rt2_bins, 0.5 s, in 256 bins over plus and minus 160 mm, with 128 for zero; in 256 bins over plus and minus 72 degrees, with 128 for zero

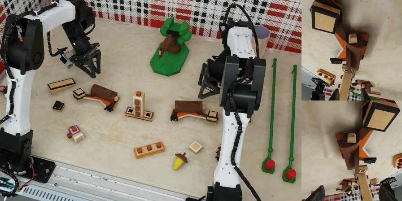R 376 -180 104, -24 44 -87, -97 -17 18, 70. L 347 188 108, -26 -45 -85, 96 -16 -21, 30. Camera -397 -216 952, 62 17 -77, 27 -96 0

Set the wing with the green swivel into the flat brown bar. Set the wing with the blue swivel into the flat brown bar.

0 128 128 128 128 128 128 65 128 128 128 128 128 128 176
